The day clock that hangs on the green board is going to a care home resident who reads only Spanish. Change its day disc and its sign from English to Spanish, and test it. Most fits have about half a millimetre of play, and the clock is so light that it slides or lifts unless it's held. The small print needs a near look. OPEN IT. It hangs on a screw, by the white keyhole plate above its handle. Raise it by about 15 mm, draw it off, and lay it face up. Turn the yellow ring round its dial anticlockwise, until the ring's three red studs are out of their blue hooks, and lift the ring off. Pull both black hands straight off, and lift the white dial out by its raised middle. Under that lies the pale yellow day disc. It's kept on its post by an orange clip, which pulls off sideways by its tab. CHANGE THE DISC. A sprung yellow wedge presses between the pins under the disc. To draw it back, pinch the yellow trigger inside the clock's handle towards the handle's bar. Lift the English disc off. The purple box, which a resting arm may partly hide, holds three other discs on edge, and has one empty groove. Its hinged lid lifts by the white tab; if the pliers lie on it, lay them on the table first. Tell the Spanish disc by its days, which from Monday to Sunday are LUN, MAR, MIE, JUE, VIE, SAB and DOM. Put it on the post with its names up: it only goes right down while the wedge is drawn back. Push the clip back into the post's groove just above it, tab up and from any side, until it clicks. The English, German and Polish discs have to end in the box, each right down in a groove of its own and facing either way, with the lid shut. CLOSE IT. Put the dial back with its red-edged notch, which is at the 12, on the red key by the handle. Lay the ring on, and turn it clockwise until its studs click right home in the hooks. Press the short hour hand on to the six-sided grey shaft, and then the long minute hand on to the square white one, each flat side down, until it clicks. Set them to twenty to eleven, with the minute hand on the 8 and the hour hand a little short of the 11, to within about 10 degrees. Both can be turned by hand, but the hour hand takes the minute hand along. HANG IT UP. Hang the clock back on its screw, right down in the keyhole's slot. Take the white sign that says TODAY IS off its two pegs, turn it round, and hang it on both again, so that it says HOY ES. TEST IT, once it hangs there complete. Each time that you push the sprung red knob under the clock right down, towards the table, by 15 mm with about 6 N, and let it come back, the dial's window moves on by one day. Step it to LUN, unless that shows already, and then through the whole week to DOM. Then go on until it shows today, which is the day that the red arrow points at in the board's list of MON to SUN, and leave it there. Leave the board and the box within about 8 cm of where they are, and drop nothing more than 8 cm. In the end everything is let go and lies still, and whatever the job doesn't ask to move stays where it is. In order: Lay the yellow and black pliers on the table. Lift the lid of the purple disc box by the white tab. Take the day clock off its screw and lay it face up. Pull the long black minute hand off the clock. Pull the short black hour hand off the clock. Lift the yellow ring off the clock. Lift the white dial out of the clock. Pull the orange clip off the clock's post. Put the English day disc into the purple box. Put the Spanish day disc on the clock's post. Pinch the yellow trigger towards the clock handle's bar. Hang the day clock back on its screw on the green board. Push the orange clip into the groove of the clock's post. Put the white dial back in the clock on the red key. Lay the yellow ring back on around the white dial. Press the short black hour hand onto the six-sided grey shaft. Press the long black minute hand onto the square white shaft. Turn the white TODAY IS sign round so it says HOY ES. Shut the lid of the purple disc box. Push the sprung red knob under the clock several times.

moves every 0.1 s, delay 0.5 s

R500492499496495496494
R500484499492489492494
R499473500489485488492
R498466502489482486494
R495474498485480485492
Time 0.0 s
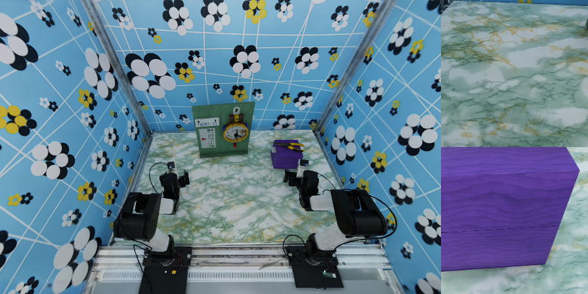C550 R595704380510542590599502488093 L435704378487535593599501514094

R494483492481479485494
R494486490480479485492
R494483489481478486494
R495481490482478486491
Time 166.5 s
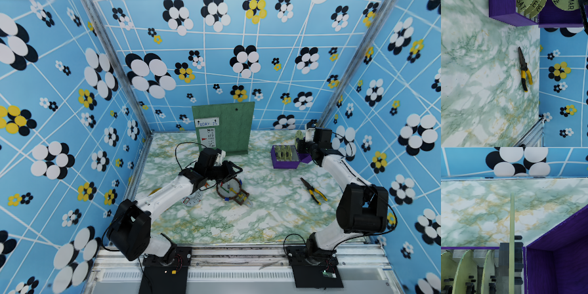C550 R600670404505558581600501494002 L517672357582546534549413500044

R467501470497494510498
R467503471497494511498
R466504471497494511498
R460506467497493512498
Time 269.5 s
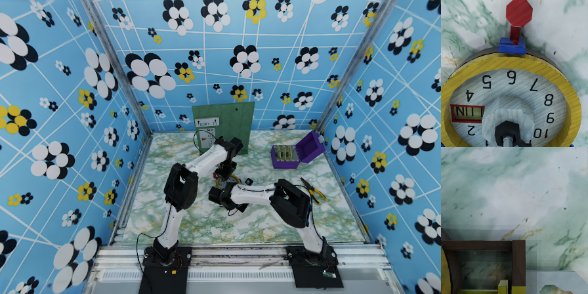C550 R525716349540579546574501433015 L501703368499600507560495580039

R501501497 L480509512500532500500
R501501497 L481509512500533500500
R501501497 L481510512499533500500
R501501497 L481510512499532500500
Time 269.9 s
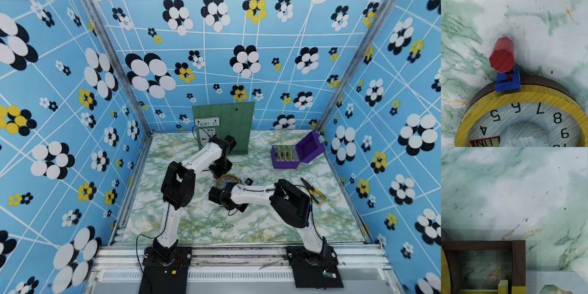C550 R525716349540579546574501433015 L495704371500600507580496560039

R501501497 L481511513499532500500
R501501497 L482512514499532500500
R501501497 L482513514499532500500
R501501497 L482514515499532500500
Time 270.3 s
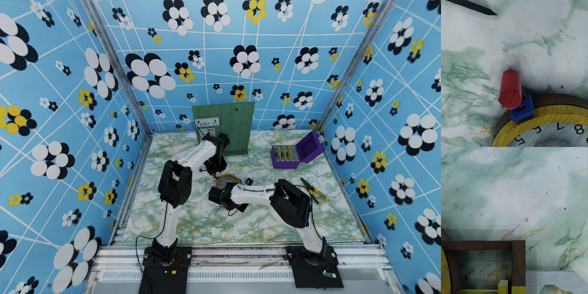C550 R525716349540579546574501433015 L488704375501600507594496535039

R501501497 L482515516499532500500
R501501497 L483516516499533500500
R501501497 L483517516498533500500
R501501497 L483518516498532500500
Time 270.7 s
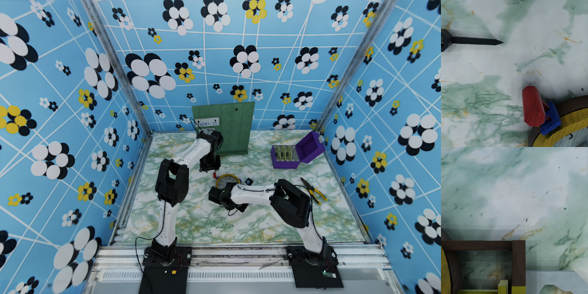C550 R525716349540579546574501433015 L483704378502600506599497511039

R501501497 L483518515498531500500
R501501497 L485517513498527500500
R501501497 L488517511498524500500
R501501497 L493516509498517500500
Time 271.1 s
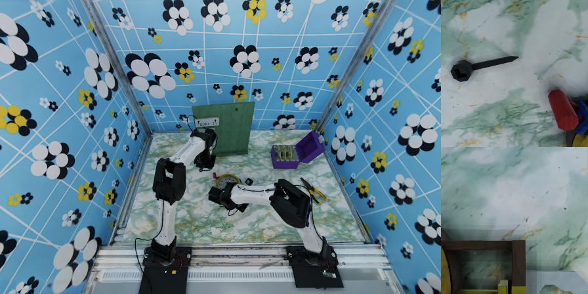C550 R525716349540579546574501433015 L476704382503600506598498483039

R501501497 L494516508498515500500
R501501497 L494516508498513500500
R501501497 L492516508498513500500
R501501497 L490516509498513500500
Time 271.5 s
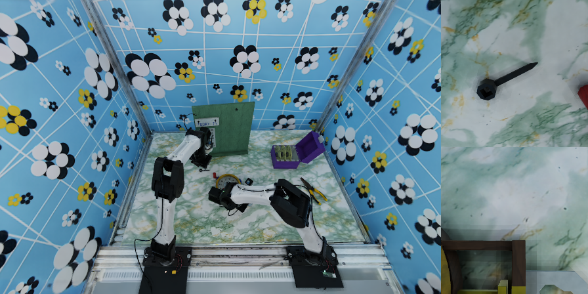C550 R525716349540579546574501433015 L470705386504600505589499454039

R501501497 L490516509498513500500
R501501497 L494516507498510499500
R501501497 L496516505498507499500
R501501497 L499516504497504499500
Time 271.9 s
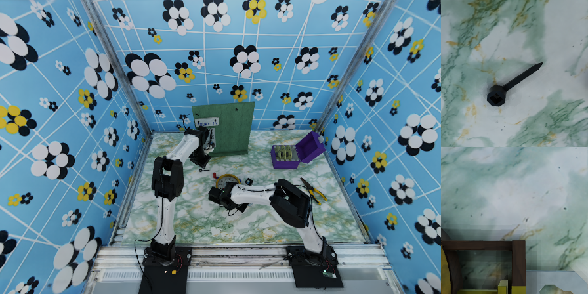C550 R525716349540579546574501433015 L469705387504600505582500443039

R501501497 L499516503497503499500
R501501497 L499516503497502499500
R501501497 L499516503
R501501497 L500513502
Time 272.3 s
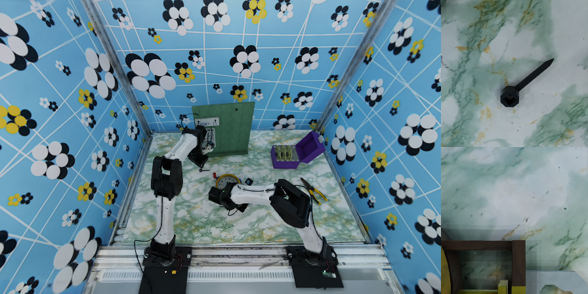C550 R525716349540579546574501433015 L466706389504600505576500435039

R501501497 L501508502
R501501497 L502501502
R501501497 L502499502
R501501497 L501499502
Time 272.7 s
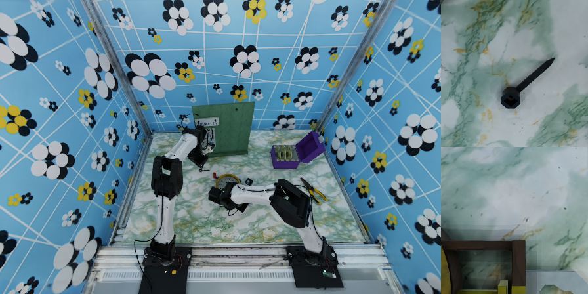C550 R525716349540579546574501433015 L466706389504600504574500433039

R501501497 L500499502
R501501497
R501501497
R501501497
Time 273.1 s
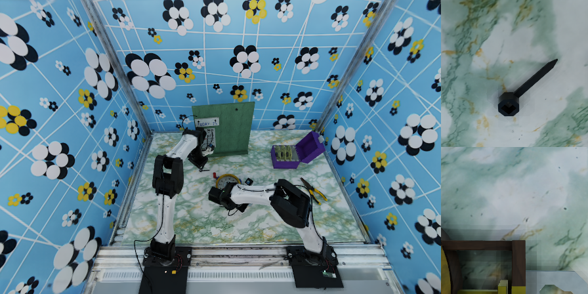C550 R525716349540579546574501433015 L466710389504600500573497432039

R501501497 L501502503
R501501497 L502504504501499500500
R501501497 L502506506
R501501497 L502507504
R501501497 L502506502
R501501497 L501503500
R501501497
R501501497
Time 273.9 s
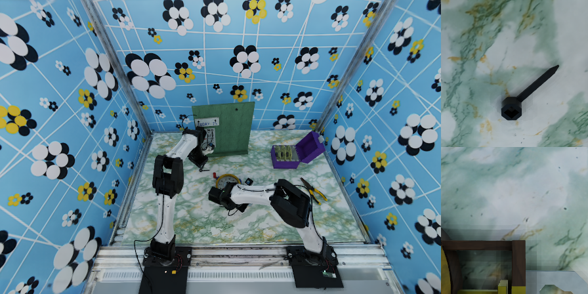C550 R525716349540579546574501433015 L466710390505600502573498432039

R501501497
R501501497
R501501497
R501501497
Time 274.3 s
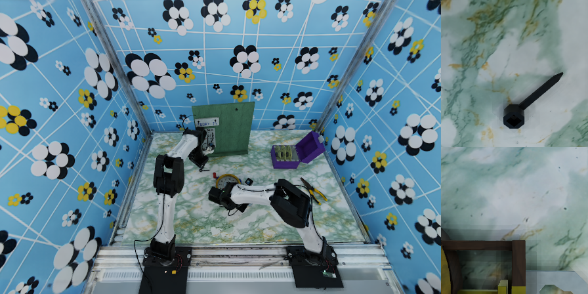C550 R525716349540579546574501433015 L466711391505600502573498432039

R501501497
R501501497 L500509500
R501501497 L500515500
R501501497 L500519499
R501501497 L499521497
R501501497 L499517497
R501501497 L499514498
R501501497 L499513498
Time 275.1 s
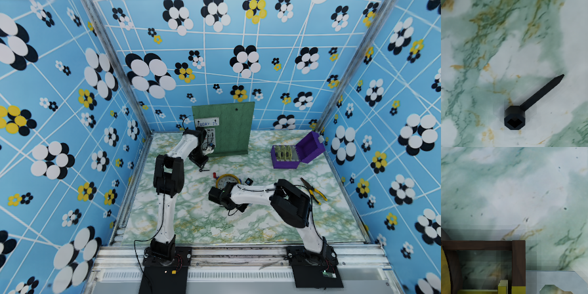C550 R525716349540579546574501433015 L467711392505600503574498433039

R501501497 L499514497
R501501497 L499515496
R501501497 L498514496
R501501497 L498511496
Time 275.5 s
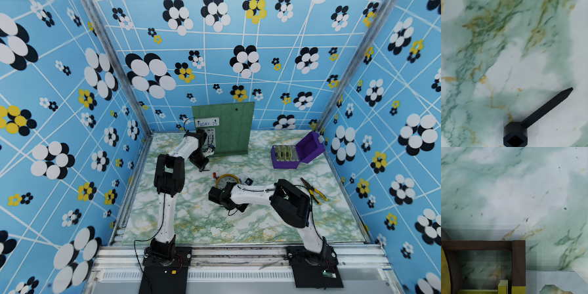C550 R525716349540579546574501433015 L467716392505600503574498433039

R501501497 L498508496
R501501497 L499506496
R501501497 L499506496
R501501497 L499506495
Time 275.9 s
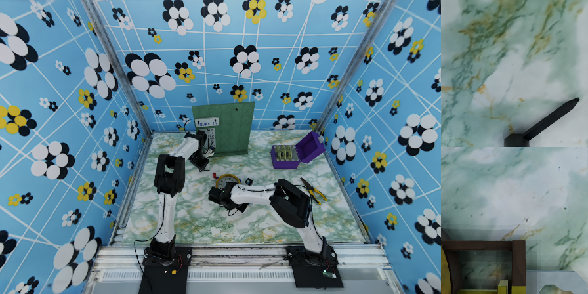C550 R525716349540579546574501433015 L467718392505600503574498433039

R501501497 L498505495
R501501497 L498503497
R501501497
R501501497
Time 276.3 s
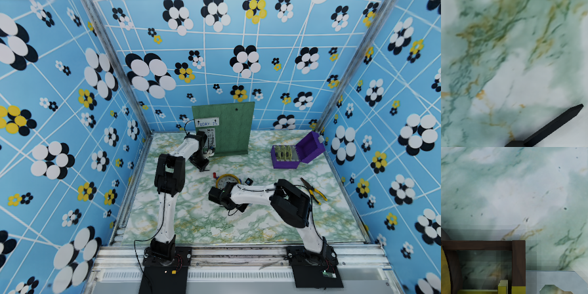C550 R525716349540579546574501433015 L467719392505600504574499433040

R501501497
R501501497
R501501497 L500499500500500501461
R501501497 L500499500500500501461
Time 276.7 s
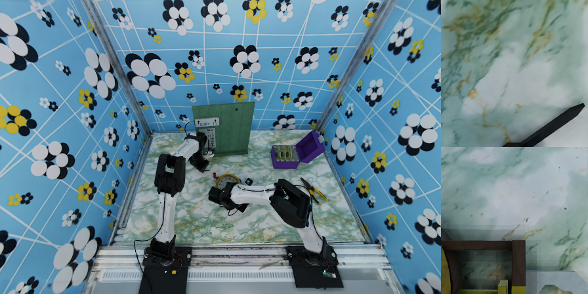C550 R525716349540579546574501433015 L466721391505600502574498433040

R501501497 L500499500500500501483
R501501497 L499499501500499500485
R501501497 L500499501500499500485
R501501497 L500499501500499500485
R501501497 L504482499500496500490
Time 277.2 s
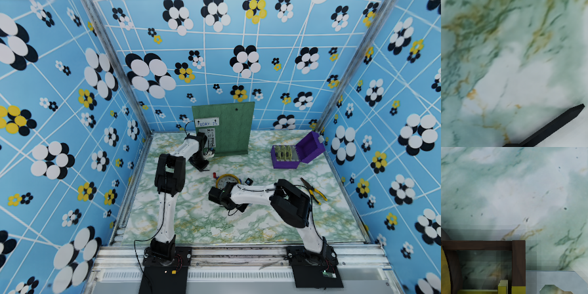C550 R525716349540579546574501433015 L466721391505600502574498433017

R501501497 L507465496500492500490
R501501497 L514458491501485500490
R501501497 L520457484500480499490
R501501497 L523461478500476499490
R501501497 L524461480502473499490
R501501497 L523465482503471499490
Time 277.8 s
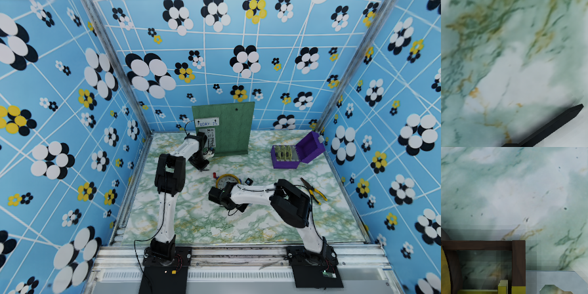C550 R525716349540579546574501433015 L466721391505600502575498434016

R501501497 L522470483503469498490
R501501497 L522476483503469498490
R501501497 L522480482503469498490
R501501497 L522483480502469498490
